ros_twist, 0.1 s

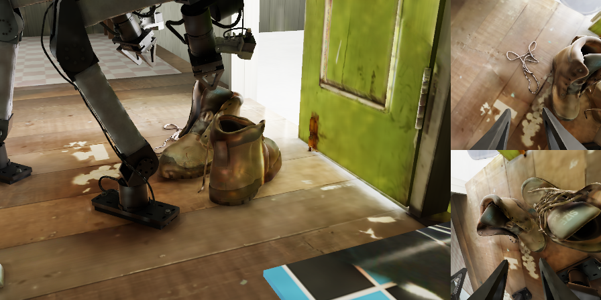R 217 -303 267, 51 11 -85, -67 -57 -47, 47. L 320 -39 269, 51 -4 -86, -13 -99 -3, 48. Camera -659 -795 493, 82 42 -38, 46 -89 0

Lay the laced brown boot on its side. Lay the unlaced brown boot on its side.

right_twist: {linear: {x: -0.030, y: -0.051, z: -0.025}, angular: {x: 0.26, y: -0.03, z: -0.39}}
right_gripper: {position: 0.046}
left_twist: {linear: {x: 0.007, y: -0.145, z: -0.042}, angular: {x: 0.00, y: -0.09, z: -0.02}}
left_gripper: {position: 0.048}
